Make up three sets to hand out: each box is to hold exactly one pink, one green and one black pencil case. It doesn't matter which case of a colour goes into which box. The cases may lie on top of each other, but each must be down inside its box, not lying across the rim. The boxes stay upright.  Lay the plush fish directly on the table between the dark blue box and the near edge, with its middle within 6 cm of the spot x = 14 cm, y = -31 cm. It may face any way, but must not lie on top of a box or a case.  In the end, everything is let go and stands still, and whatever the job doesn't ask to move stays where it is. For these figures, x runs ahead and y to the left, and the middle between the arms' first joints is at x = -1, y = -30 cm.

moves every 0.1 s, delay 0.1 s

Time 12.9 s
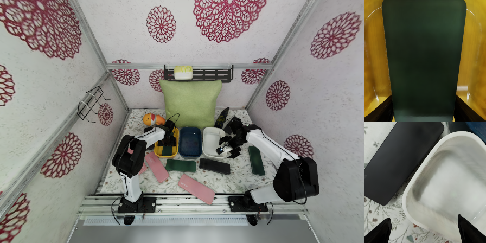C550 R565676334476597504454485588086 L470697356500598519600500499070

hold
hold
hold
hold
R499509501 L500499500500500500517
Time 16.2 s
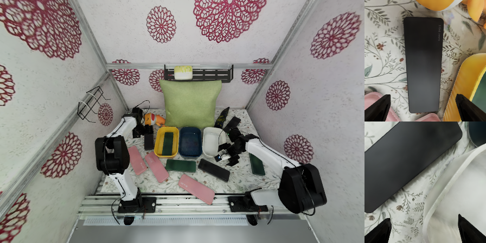C550 R564683326475597505461485591086 L431681367506598520597490520085

R494476470492541515500
R491491462492544516500
R490502460492547518500
R490506466493545517500
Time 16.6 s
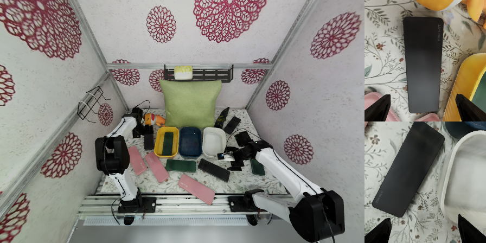C550 R564678315468594511500489599086 L431681367506598520597490520085

R488504475495542517500
R487499487497534515500
R488498492499528513500
R490495500500518510500
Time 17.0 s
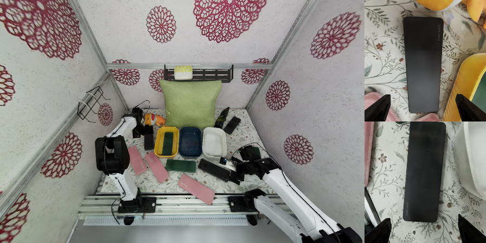C550 R564681304464591518538497592086 L431681367506598520597490520085

R491494504501511507500
R493492508503506505500
R493493508504503504500
R493493508504501504500
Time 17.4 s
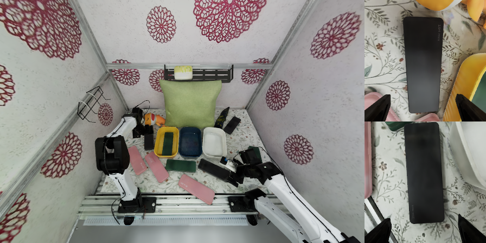C550 R563681303462590520549501587086 L431681367506598520597490520085

R493493508504501504500
R494494507504500503500
R495495505503500503500
R497496503
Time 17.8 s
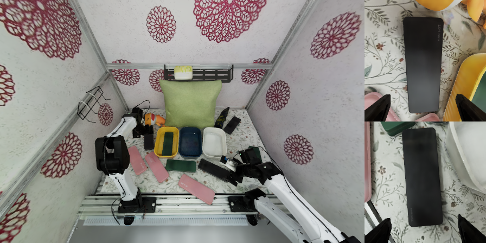C550 R562681304461589523550500586086 L431681367506598520597490520085

R498497501
R499498500
hold
hold
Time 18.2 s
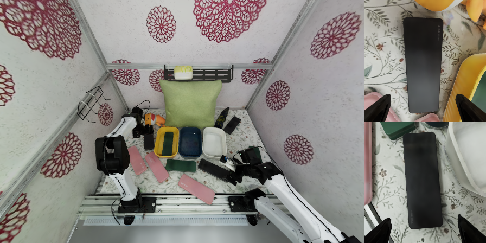C550 R561680304460589523550500586086 L431681367506598520597490520085

hold
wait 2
R495506502500497500500 L500507505
R490513503500494500500 L500514509
R484523505500494500500 L499525514
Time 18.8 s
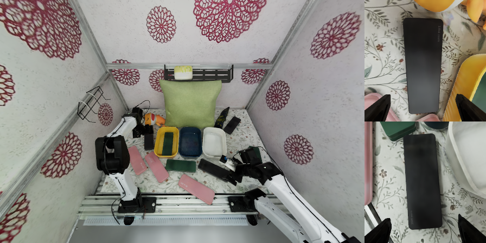C550 R561680305459588524549499587086 L431682368506598520597490520085

R482533506499495499500 L500531516501499500500
R485530508 L500530514
R489524512 L501528510
R492518514504502500500 L502525504
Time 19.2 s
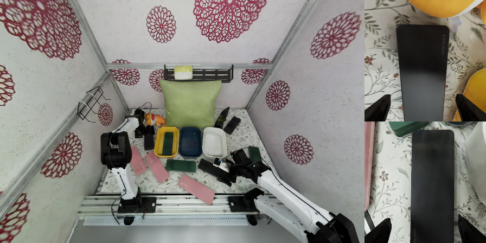C550 R555689304458589517542503590086 L431690372506598521597490520085

R493517512504502500500 L503524500
R495519510503502499500 L503518498
R495519508502502499500 L503512497
R498514507502502498500 L503508496
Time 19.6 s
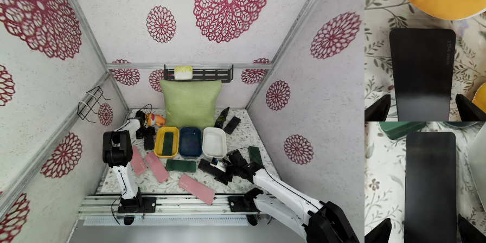C550 R552694307457588518543502590086 L431695374506597522597489520085

R500508506502502498500 L503507494
R502505504502502498500 L503507493
R503505502 L503506493
R504506500 L502503496
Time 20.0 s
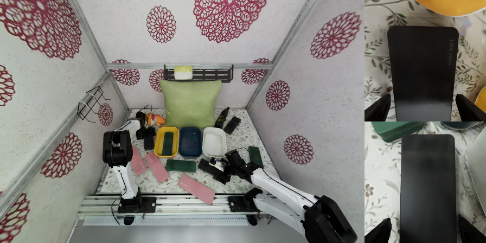C550 R551695308456588520543501590086 L431696374506597522597489520085

R505506500
R504506499
R503505499
R502503499
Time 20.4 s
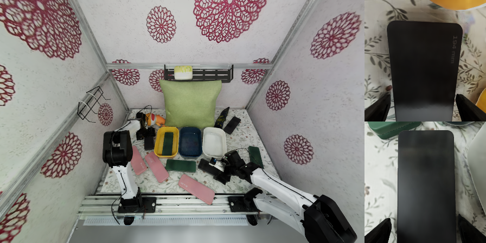C550 R552696309458588521544500590086 L431697373506597522597489522085

hold
hold
hold
hold
R500499500500500501460 L500500499500500500460
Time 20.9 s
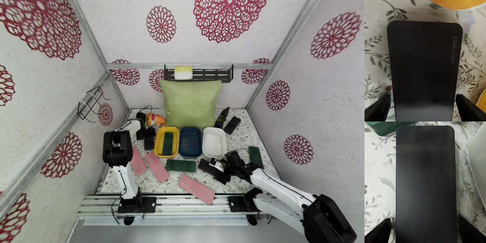C550 R552697308459589521544500590086 L431697373506598521597490521085

R500499500500500501460 L500500499500500500460
R500499500500500501460 L500499500500500499460
R499499500500500501460 L500499500500500499460
R499499499500500501460 L500499500500500500460
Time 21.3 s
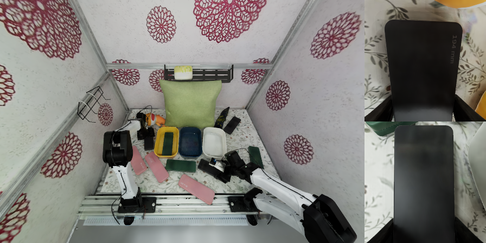C550 R552697308459589521544500590070 L431697373505598521597490522071

R500489498 L500489496
R501479498 L501480492
R501462496 L501464485
R500447497 L501448480
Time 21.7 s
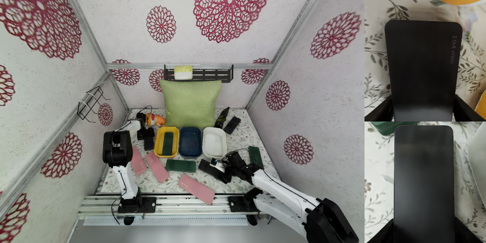C550 R553695307459589521544500590070 L431697372505598520597490522071

R502439495 L501435478502502500490
R505440490 L502431477502503500490
R507451493495509498490 L513434476501506500490
R506459500494519498490 L523436476501508500490
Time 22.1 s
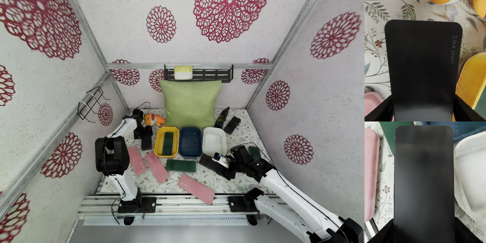C550 R552675309457587525546497589070 L431681365505598520597490521071

R506473519495533499490 L546454481501511500490
R505483537496543499490 L562470486501512500490
R504492552497550499490 L570490493500511501490
R502492562500554500490 L568500500501509501490
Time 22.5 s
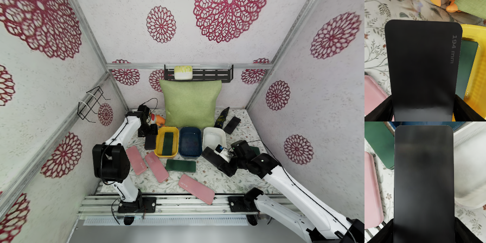C550 R553668313466589530569501573070 L447670359508598520599490508071

R501491568504556501490 L552505506502505501490
R500487571507556501490 L539509510503502501490
R500489568508554501490 L525512513503499501490
R501492564508552501490 L519513515505497501490
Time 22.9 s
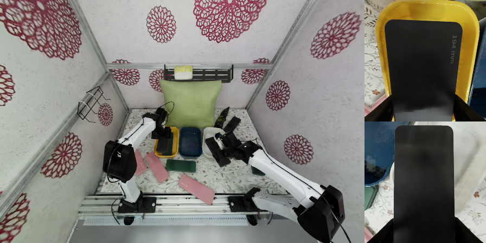C550 R553670330487592537595501530070 L467673356510598516599490497071

R503496553508542501490 L510519514504497501490
R503498545508532500490 L503526512504497501490
R503503536508520500490 L500533510503498501490
R503507533507512500490 L499535511503498501490
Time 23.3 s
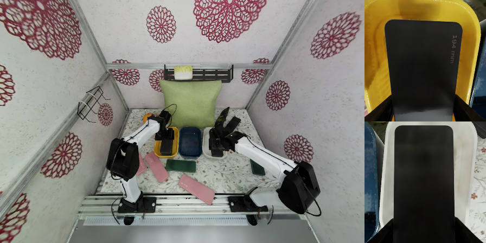C550 R552673344502591540600500493070 L470680357510598517599490499071

R502513526507507499490 L500529513504499501490
R503518521506505499490 L501523514505499501490
R503528515505504498490 L501512513505499501490
R504536512504503498490 L500504512505499501490
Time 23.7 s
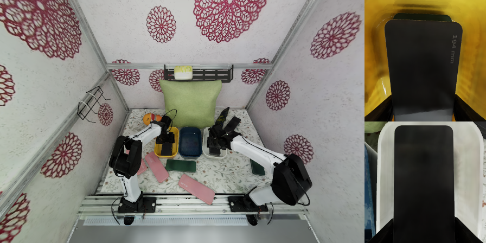C550 R552679348504591542599502487070 L470690357510598516600490499071

R504538512504503498490 L499500511504499501490
R503537512505503498490 L498501508503499501490
R502528513506503499490 L498501507
R501521514506502499490 L498501506
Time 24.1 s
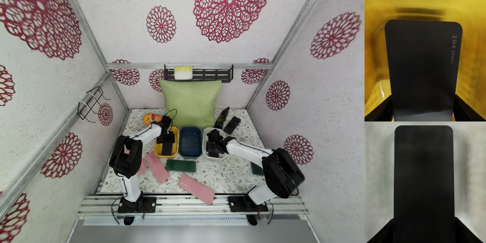C550 R553692348505591541599501487070 L470691359510598518599490499071

R501509514506502499490 L498500505
R501504511505502499490 L499500504
R503503507503502498490 L499499503
R504503505502502497490 L500499502
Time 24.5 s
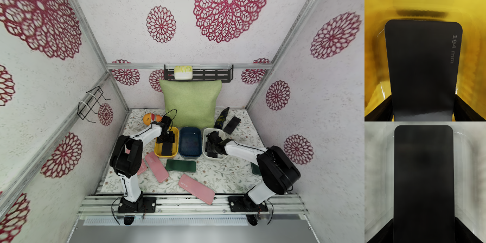C550 R552696350504590544599503486070 L470691359509598519600491499071

R504502505502502497490 L501498502
R504502505501502497490 L501498501
R504502504501502497490 L501498501
R503501502 L501498501
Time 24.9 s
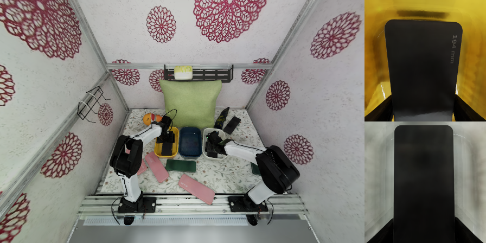C550 R552696351505589545599502486070 L470691360509598520600491499071

R502500501 L501498501
L500498501
L500498501
L501498501
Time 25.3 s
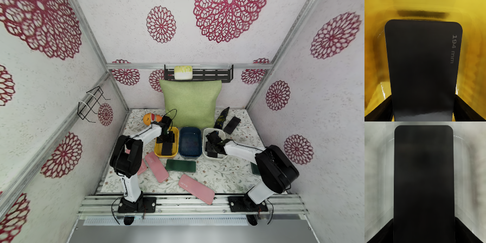C550 R553696351506589545599501485070 L470691360509598520600491500071

L501498501
hold
hold
hold
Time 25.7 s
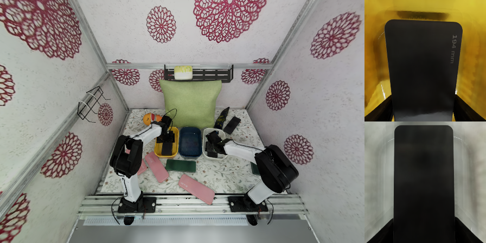C550 R553696351507589545599500484070 L470691360509598520600491500071

hold
R500499500500499500517 L500500500500500500516
R500499500500499500517 L500500500500500500516
R500489500500499500515 L499490500500500500515
R499479500 L498480499
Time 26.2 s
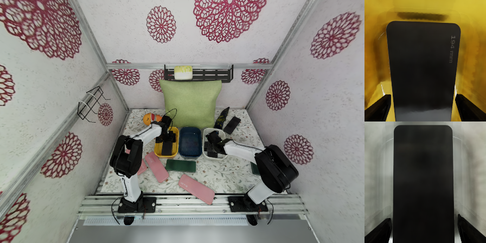C550 R553696351507589545599500484085 L470691360509598520600491500085

R498459501 L495463493500494501500
R498441501 L492450485501488501500
R500433499502500502500 L486449463502481502500
R504436495 L482453445503477502500
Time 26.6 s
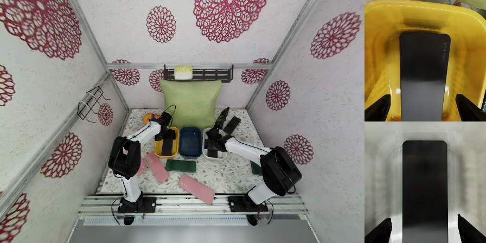C550 R552686352508589545599500484085 L470681361508597523599491506085

R524457484496500501500 L480475425502474503500
R541473476493500500500 L477497416500472504500
R559489468490499501500 L475513415499470504500
R565499463490497502500 L475517418500468504500
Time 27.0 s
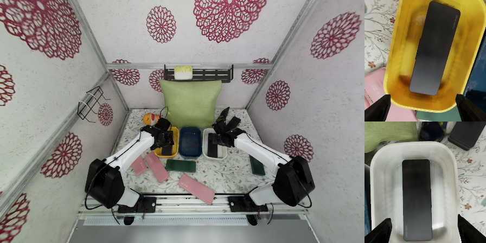C550 R561671351509589545598500481085 L466671339501596528596491526085

R568508459489496503500 L476518427502469504500
R565509460490494503500 L477518435503470504500
R561508463491492504500 L478520453502474504500
R559508465491491505500 L480522467501478504500
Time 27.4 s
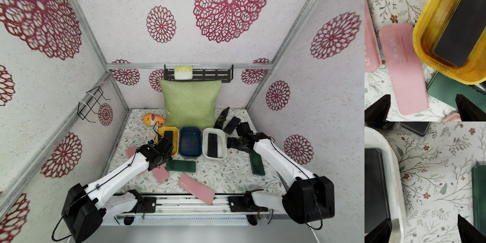C550 R587673340511593534597498474085 L463676316493595530588491548085

R558508465492490505500 L483516482501484504500
R557508465492489505500 L486510490501489504500
R550510468494488505500 L489504495501494503500
R543511473495488505500 L489504495500496503500
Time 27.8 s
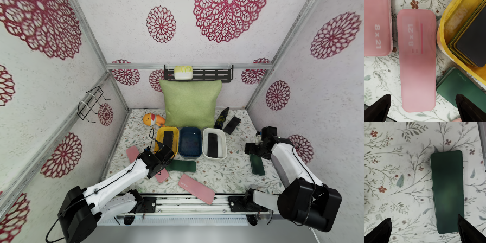C550 R612675329511596524596497471085 L461680311488595529580492560085

R526515483496487505500 L490504495500498503500
R514515492498488504500 L490504495500499504500
R502508500501490503500 L491503496500499503500
R497503504503492503500 L493502497
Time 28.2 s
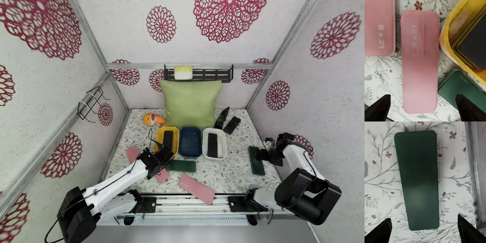C550 R624680322507598517597497476085 L460680310487595530578492562085

R495501504504495503500 L496502497
R494500504504497503500 L498501498
R494500504504498503500 L499501498
R494500504504498504500
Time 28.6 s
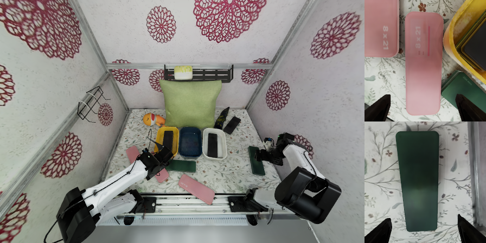C550 R624681322507598517598497480085 L459680310485594529578493562085

R494501503503498503500
R496500501502499502500
R497500500
hold
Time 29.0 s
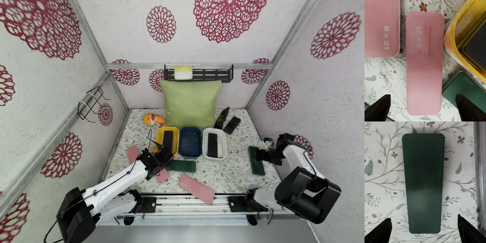C550 R623681323503598519598500481085 L458680310485594529578494562085

hold
hold
hold
hold
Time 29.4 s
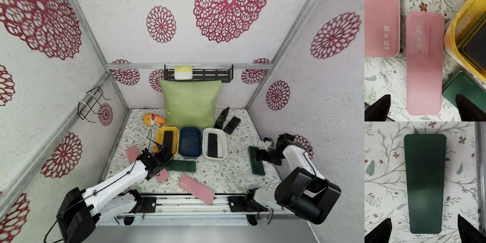C550 R623681323503598520598501481085 L458680310485594529578494562085

hold
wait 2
R501508502 L500508502498501503500
R502516505 L501515504496501505500
R502526508 L500525507496501505500
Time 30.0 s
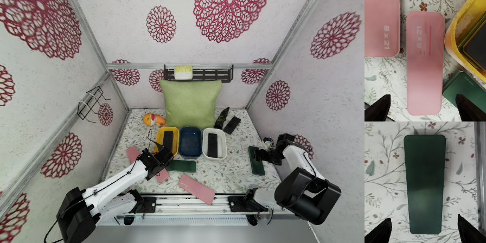C550 R623682323503598521598501481085 L458681309484595528578495562085

R504534512 L499530510498501503500
R504535511 L499526512
R503531511 L500520514
R503524509 L502516515503502499500
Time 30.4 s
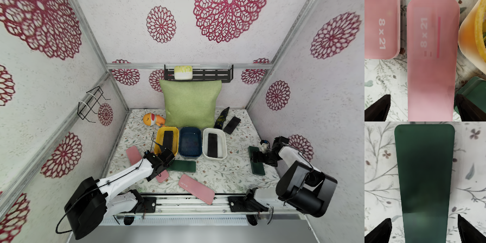C550 R623691324502598519598502481085 L457690309479595523578502562085

R503520508 L501516514502502499500
R503514506 L500516513
R502509505 L499516512
R501506504 L499513508
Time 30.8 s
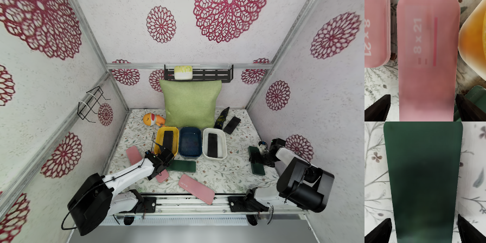C550 R624696325503598521598501481085 L456695312480595524578500562085

R500505502 L501507507
R499506500 L502503507
R499506500 L501502506
R499505499 L501502505
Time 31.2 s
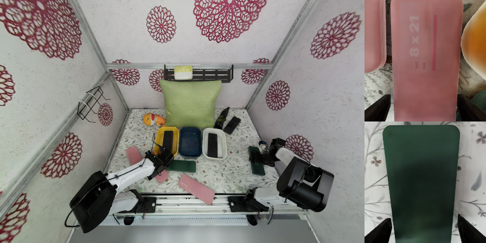C550 R624696326504598521598500481085 L456697313480595525579500562085

R499503499 L500502504
L500501504
L500500503
hold
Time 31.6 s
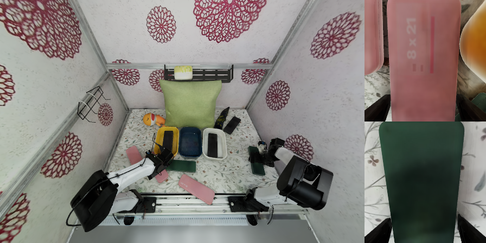C550 R624697326504598520598500481085 L456697313480595525579500561085

hold
hold
hold
R500500500500500500460 L500500501501500500460
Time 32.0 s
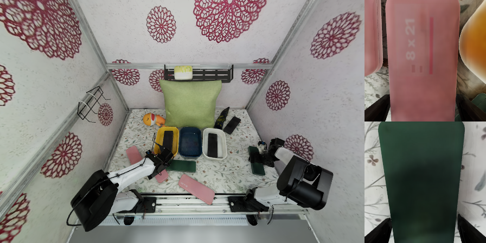C550 R624697326504598520598500481085 L456697313480595525579500561085

R500500500500500500460 L500500501501500500460
R500500500500500500460 L500500501500500500460
R500500500500500500460 L500500500500500500460
R500500500500500500460 L500500500500500500460
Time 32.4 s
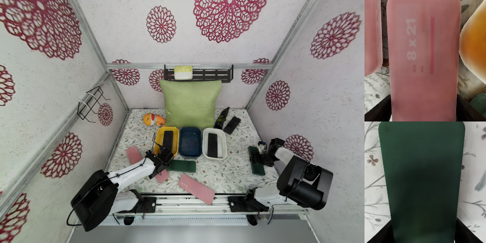C550 R624697326504598520598500481070 L456697314480595525579500561076

R499490501 L494492497
R498480501 L488485493
R488462505 L477472486500501500490
R480444510501499499490 L469463479500503501490
R463437518503499499490 L465451478498509502490
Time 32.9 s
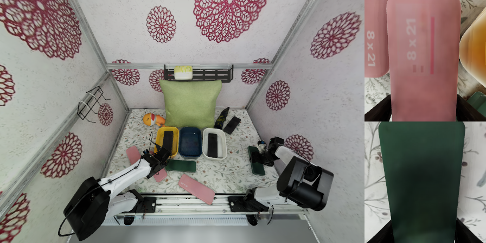C550 R621693326503598518598501482070 L453692313482594528579497562076

R449440519 L466444479496515503490
R435454517499502501490 L484439498495521503490
R432463516498504502490 L502439514494526502490
R433468517498506501490 L522449532493529502490
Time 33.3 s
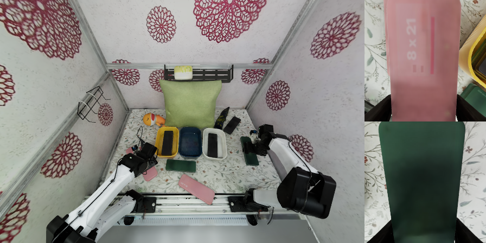C550 R603677336502598522599500490070 L443673312483593533584496554076

R435472520499508501490 L534458544494529501490
R435476522499508500490 L542474552495528500490
R435479523499508500490 L546483557498528498490
R441484523500508500490 L549499563502527497490
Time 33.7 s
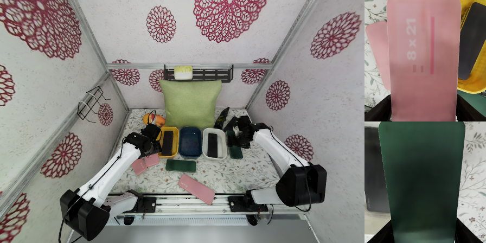C550 R578670343500598520600501492070 L451661329487594530595503532076

R448489522501508500490 L553509569505527495490
R462497518502508499490 L548516559506524495490
R471501517503507500490 L541517549506521494490
R480506517504506500490 L533514535506515494490
